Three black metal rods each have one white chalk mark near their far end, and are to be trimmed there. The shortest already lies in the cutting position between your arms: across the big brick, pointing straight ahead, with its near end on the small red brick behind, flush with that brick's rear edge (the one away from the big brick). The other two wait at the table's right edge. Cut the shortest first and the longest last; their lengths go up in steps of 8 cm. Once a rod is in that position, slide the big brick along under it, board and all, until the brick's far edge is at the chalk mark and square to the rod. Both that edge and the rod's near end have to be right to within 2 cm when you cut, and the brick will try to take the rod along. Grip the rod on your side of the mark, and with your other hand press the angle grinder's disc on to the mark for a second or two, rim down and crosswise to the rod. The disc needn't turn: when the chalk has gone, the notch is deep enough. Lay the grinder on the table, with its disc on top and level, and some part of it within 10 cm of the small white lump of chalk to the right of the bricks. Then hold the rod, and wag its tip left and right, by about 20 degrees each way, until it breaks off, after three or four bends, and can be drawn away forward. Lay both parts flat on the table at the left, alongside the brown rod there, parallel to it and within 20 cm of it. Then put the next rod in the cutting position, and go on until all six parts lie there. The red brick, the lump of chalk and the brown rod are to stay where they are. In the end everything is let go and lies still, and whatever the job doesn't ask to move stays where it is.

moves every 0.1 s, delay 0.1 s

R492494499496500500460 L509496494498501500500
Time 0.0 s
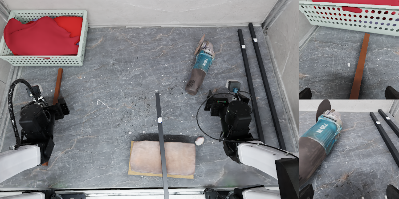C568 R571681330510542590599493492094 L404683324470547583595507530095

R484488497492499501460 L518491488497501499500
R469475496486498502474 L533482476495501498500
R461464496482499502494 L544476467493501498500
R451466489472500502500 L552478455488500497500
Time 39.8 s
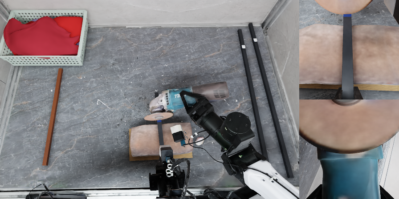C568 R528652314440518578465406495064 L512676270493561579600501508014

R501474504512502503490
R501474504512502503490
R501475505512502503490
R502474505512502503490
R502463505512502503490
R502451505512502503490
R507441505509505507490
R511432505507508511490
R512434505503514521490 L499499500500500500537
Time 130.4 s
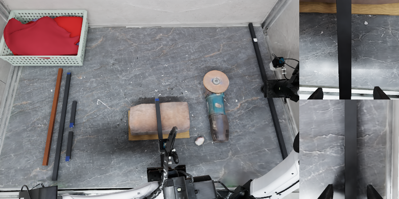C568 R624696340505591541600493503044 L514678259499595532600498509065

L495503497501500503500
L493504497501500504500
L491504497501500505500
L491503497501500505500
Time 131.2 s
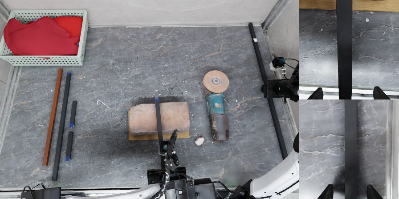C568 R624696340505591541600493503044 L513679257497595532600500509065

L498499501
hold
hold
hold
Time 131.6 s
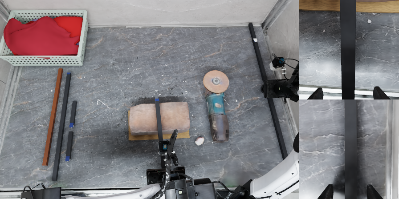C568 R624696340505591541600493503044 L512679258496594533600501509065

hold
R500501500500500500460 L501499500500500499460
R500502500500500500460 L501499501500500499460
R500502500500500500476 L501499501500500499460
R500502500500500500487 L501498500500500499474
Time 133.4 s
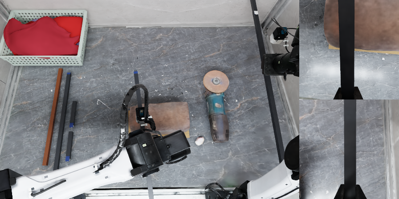C568 R598664348504591541600498494014 L492667284492595531599504514014

R424468491509516504490 L469491573501512494490
R428467480510513502490 L469489574502512493490
R430467476511510501490 L469489575503513493490
R433469468512506501490 L462499565504513493490
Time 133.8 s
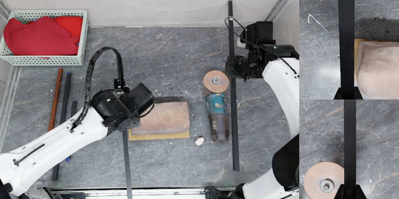C568 R570664341504592539599501487014 L474668306492596527599505512014

R437473461511502501490 L457509557504512493490
R442475454512499501490 L453526539505511494490
R445475451513498501490 L451534524506510494490
R446477449513497502490 L463533517508510493490
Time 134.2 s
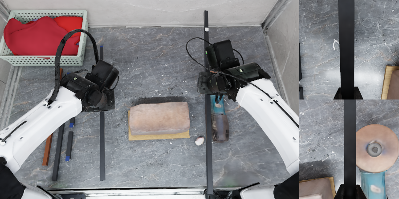C568 R547664323502592539600501494014 L452680315491597521599507509014

R446478450513496502490 L475526521512509492490
R446480450512496503490 L493514529515508491490
R447483449510497503490 L503508531516507491490
R450487447510498503490 L509502529514506492490
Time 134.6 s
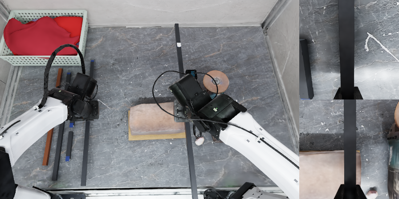C568 R526663303495590542600502508014 L442693313493598520600506505014

R454491446509500503490 L509504524511505493490
R465499451509503503490 L507507517508503494490
R474506459508507503490 L505512513505502495490
R488513478508509502490 L506509513504502496490
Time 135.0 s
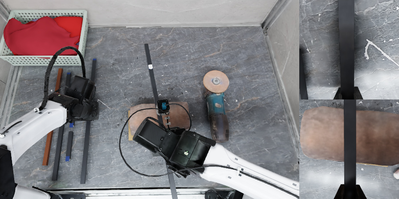C568 R509666281490590542598503517014 L442695314496597525600504503014

R496516493508510502490 L506506512503502496490
R502514504507508501490 L505504509502502496490
R502510509507507502490 L505503507502502496490
R501509508506504501490 L505502507502502496490
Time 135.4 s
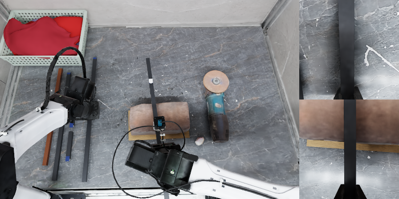C568 R510674276496591541599500511014 L442696315496597526600503503014

R503511506505502500490 L505502507502502496490
R504509505504502499490 L505502506501502497490
R504505505504502499490 L504501504501502498490
R504504505504502499490 L504500503
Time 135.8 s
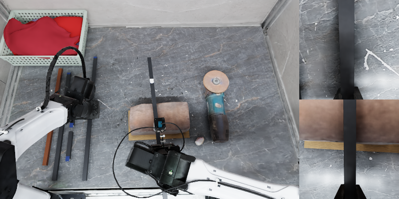C568 R509676276495590543599501510014 L442697317498596527600502502014

R504504505504502499490 L503499502
R504504505504502499490 L503499502
R504504505504502499490 L503499502
R504504505504502499490 L502499501
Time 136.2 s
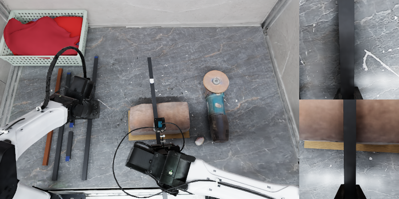C568 R509676276495590543599501510014 L443697317498596527600501501014

R504504505504502499490 L502499501
R504504505504502499490
R504504505504502499490
R504504505504502499490
R504500505504502499537 L500499501501499500515
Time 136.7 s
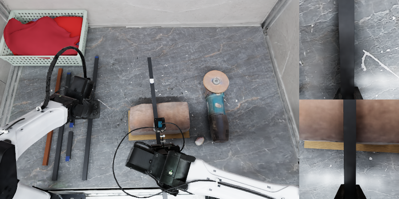C568 R509676276495590543599501510014 L443697317499596527600501501014

R504495505504502499537 L500499501501499500515
R504495505504501499528 L500499501501499500513
R505495504503501498500 L498500501
R505485509504501498500 L498489501
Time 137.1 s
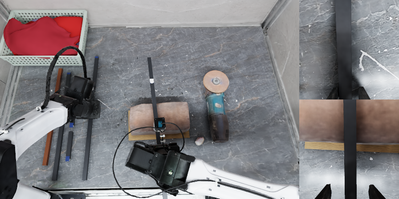C568 R509676277495590543600501510049 L444697317500596527600500501028

R504475513504501499500 L498479501502498500500
R501469533505500499500 L500459498505498500540
R500469550505500500500 L502443494507497499540
R500479569504499499500 L514432480509497499540
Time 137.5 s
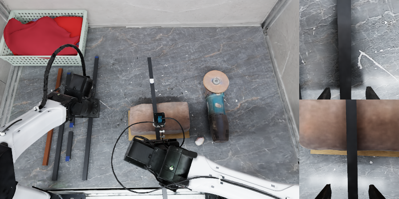C568 R508669284494589545600504507049 L444690317501596530600498502066

R497489576503497498500 L524432467510496500528
R491494580503494499500 L534447450508496501519
R486493582504493501500 L535459441507494501506
R484490583505492502500 L535468440507491501500
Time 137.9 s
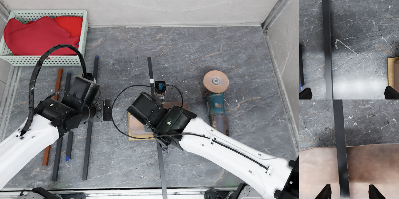C568 R508669310498589546600501504049 L459671306506591541600495498094

R484488584505492503500 L534472443507489501500
R485489584505493503500 L541479454509487501500
R486489584504493503500 L548481467511486501500
R487495576504494502500 L555492485512486500500
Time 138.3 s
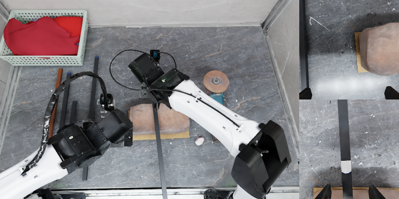C568 R503668338494587549600504506049 L478663288507588546600493498094

R490500567503494501500 L558502497512486501500
R495513540501495500500 L553506505512487501500
R497521520500495499500 L551503508513489500500
R499515504500496499500 L540499507512491499500
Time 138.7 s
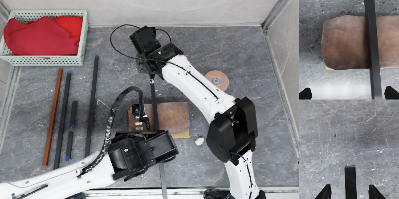C568 R502673355492586550600505507049 L500667286503585552600493505094

R497505502501497500500 L530497507511493499500
R497500503502497501500 L513495506509494501500
R497498503502498501500 L501494505507496502500
R497498503 L494494504505497503500
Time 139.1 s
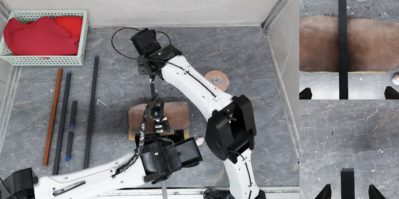C568 R502674355491586550599505509049 L510668287503582557599490509094

R498499502 L492495503505498503500
R498499502 L493495503504498503500
L493495503504499504500
L493496502503499503500
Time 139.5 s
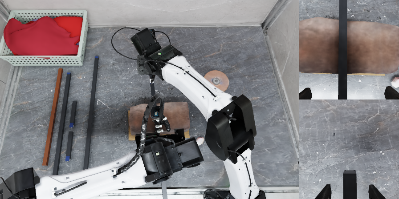C568 R501674356490586550599505510049 L509667288502581559599491510094

L496497501502500502500
L498498500
L499498500
hold
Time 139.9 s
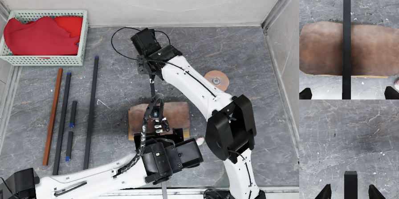C568 R501674356490586551599505510049 L508667288500580560599492511094

hold
hold
R501499500500500500460 L501509500500500501500
R501500500500500500460 L503518500500500503500
R501500500500500500469 L505534501500500505500
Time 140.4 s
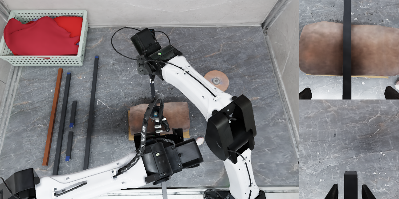C568 R501674356490586551599505510014 L508667288499580561599493511094

R501500500500500500486 L507548501499500507500
R501500499500500500487 L507552501499500507500
R501500500500500500487 L505547501499500506500
R501498500 L503530505
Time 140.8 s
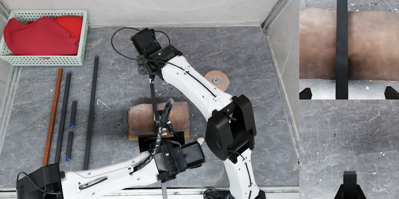C568 R501674356490586551599505510014 L510680289493580559599501510094

R501496499 L501516508501499501500
R501496499 L499509511502499500500
R501496499 L497508512
R501496499 L496508513502499501500
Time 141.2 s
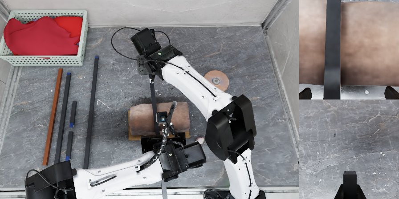C568 R501674356490586551599505511014 L511681290495579561599499510094

R501496499 L494508515
R500496499 L493508519502498501500
R500496499 L493507522502497501500
R500496499 L492507527503496500500
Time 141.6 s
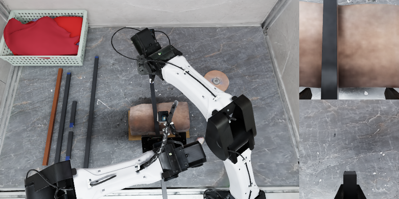C568 R501674356490586551599505511014 L511681290495579561600500508094

R501496499 L492506532504495500500
R501496499 L491505538505494499500
R501496499 L490504544506492498500
R500496499 L489503551507491497500
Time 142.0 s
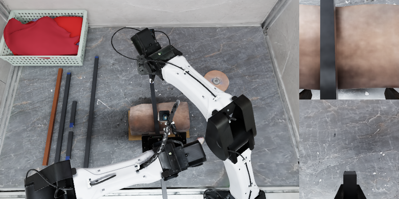C568 R501674356490586551599505511014 L512681290495579561600502506094

R500496499 L489502557508491497500
R500496500 L488501562509490497500
R500496500 L487500563510490498500
R499496500 L487499560511490498500
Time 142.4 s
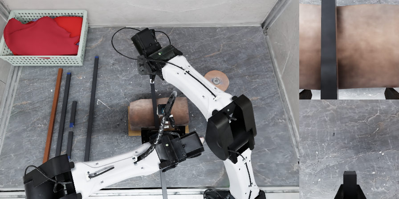C568 R501674356491586550599505510014 L511681297496580560600499508094

R500500500 L500500500500500500500
L500500500500500500500
hold
L498500504
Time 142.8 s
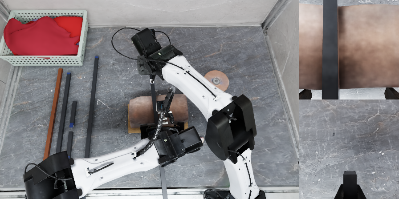C568 R501675356491586550599505510014 L511681298496580560600500507094

R500499500 L496504503500498501500
R500498500 L495507502500496502500
R500497500 L494507505500496502500
R500497500 L494506508501496501500
R500497500 L494506511502497501500
R499496500 L494505513502497501500
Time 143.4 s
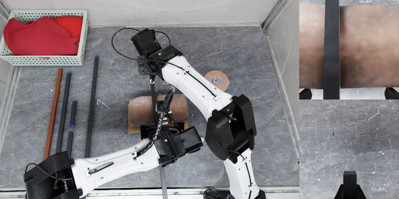C568 R502675356491586550599505510014 L511681298495580560600499508094

R499496500 L494504518503496501500
R499497500 L493503522504496501500
R499497500 L492502527505495500500
R500497500 L491502532506494500500
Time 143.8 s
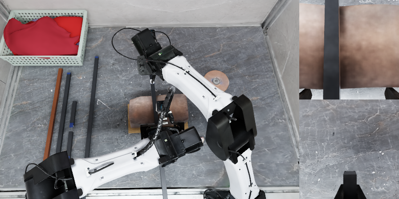C568 R502674356491586550599505510014 L511681298495580560600500507094

R499499500 L491501537507493499500
R499500501 L490500542508492499500
L489499548509492499500
L488498552510491498500
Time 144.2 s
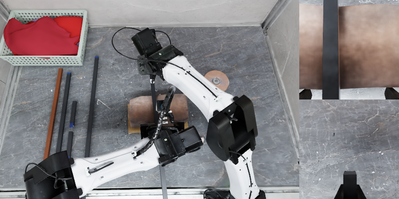C568 R502674356490586550599505510014 L510681299495580560600500507094

L487497555511491498500
L487496556512490498500
L487495555513490498500
L487495553513490498500
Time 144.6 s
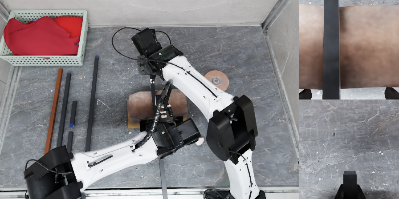C568 R502674356490586550599505510014 L510681304495579561600499508094

L487494551513490498500
L487495547513490499500
R500501501 L487495546513490499500
R499502501 L487495546513490499500
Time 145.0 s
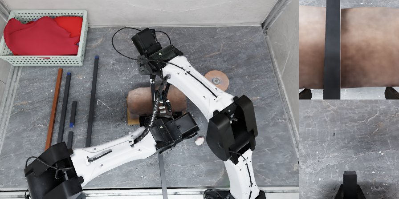C568 R502674356490586550599505510014 L510680307496578562600498509094

R500503501 L486495547513490499500
R499503500 L486494549513490499500
R500503501 L486494547513490499500
R500503501 L486494545512490499500
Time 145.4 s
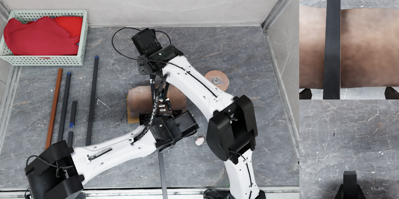C568 R502674356490586550599505510014 L509680309495578563600498510094

R499503500 L486495542512490499500
R499503501 L487495540512490499500
R500503501 L487495539512490499500
R500503501 L487495539512490499500
R500503501 L486495539512490499500
R500503501 L487495539512490499500
R500503500 L487495539512490499500
R500503500 L487495539512490499500
R500503500 L487495539512490499500
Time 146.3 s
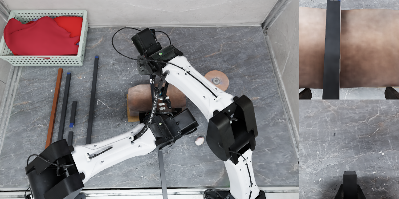C568 R501674356490586550599505511014 L509680310495577563600498510094

L487495539512490499500
L487495539512490499500
L487495539512490499500
L487495539512490499500
R500501500499500499540 L491501515503495501500
R500501500499500499540 L496508491495500503500
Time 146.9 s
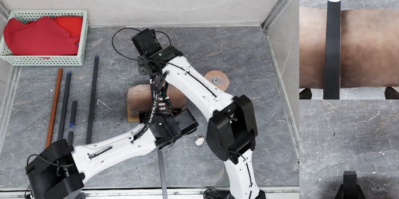C568 R501674356490586550599505511022 L509680310495577563600498510094

R503491498500500499540 L493503491503500503460
R505480497500501498540 L491497492511500504460
R514465488502501497537 L490491495518499503474
R523451480503502497519 L493480497524499500495
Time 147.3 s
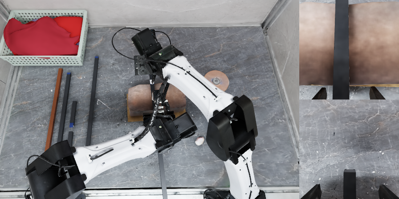C568 R502672355490586550599505511091 L506682307490573567599505509053

R541455463505503495500 L497478502519499497500
R555466451505503494500 L498482506514498496500
R565485445505503494500 L501486508508498496500
R563494450506503495500 L500490506505499496500
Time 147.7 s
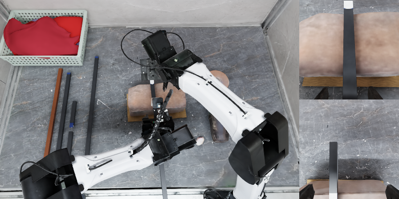C568 R515661340493585553599502510093 L505679307490563577599504510051

R563499454508504495500 L499492504503499497500
R561499456509504495500 L499493503503499497500
R560498456509503495500 L499494503
R559498455508503495500 L499496502
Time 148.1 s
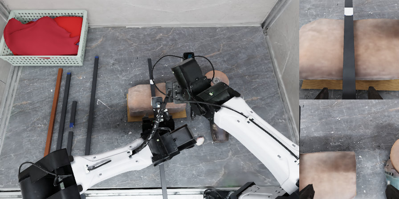C568 R535663322498582557600498507093 L506677308491561578599501511051

R561500454507503495500
R561502452506503495500
R556511457505502494500
R550518461503501494500
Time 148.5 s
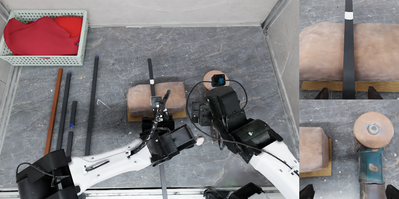C568 R555661307502576565600496502093 L506677308491561579599500511051

R532530476500500494500
R517534489498499496500
R504525500498497498500
R500513504
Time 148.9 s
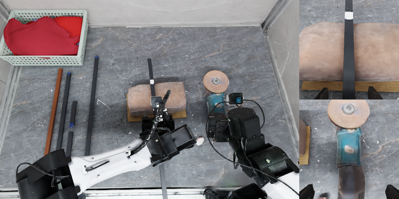C568 R564670300506576564600491501093 L506677308491561579599500511051

R499504504
R499502503
R500504501
R500505500
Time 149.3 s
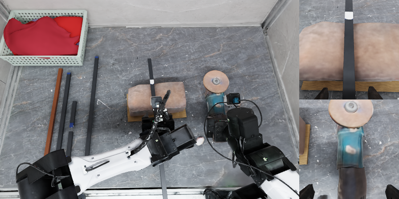C568 R564670301505575566600491502093 L506677308491561579599500511051

R500505499
R500505499
R500503499
hold
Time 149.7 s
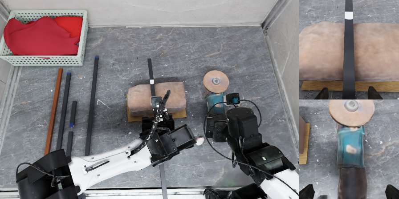C568 R564671301505576565600491503093 L506677308491561579599500511051

hold
hold
R502507507498501501500 L501501497499501501500
R504514514496501501500 L502501494498502501500
R505522523495500502500 L502501494498502501460
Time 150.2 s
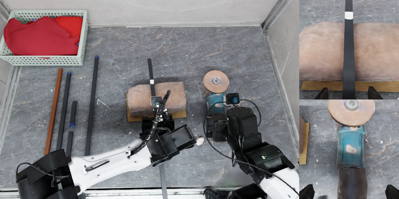C568 R565673302506577563600492501093 L505677308491561579599501511051

R504524529496499503500 L502501495498501501460
R501523532500498504500 L502501496499501500468
R498521534503498503500 L501501496499501501487
R496515530505497502500 L501501496498501501487
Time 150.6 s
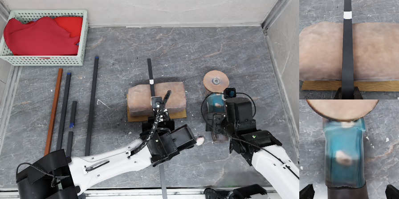C568 R567685309506583556600493501093 L506677308491561579599501510014

R496512525505498502500 L501501496498501501487
R498507519505498501500 L501501496
R499506516504499501500 L501500496
R499503511503499501500 L502500497
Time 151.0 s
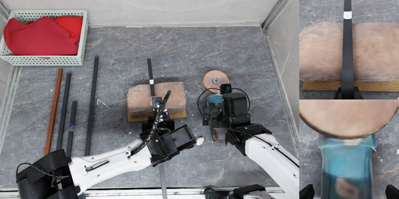C568 R566689315504581558600494502093 L506677308491561579599501510014

R499501506 L501500497
R499499503 L502500498
R499499502 L503500499
L503500500
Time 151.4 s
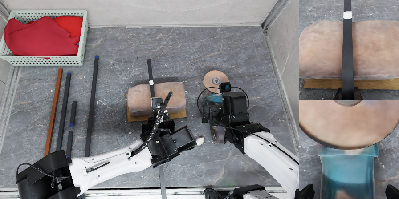C568 R566689317503580559600495502093 L505677307490561579599503510014

L503500500
L503500500
L502500500
L502501501
L502501501
L502501501
L502501500
L502501500
L502500501
L502500501
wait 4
R500501501500500500460
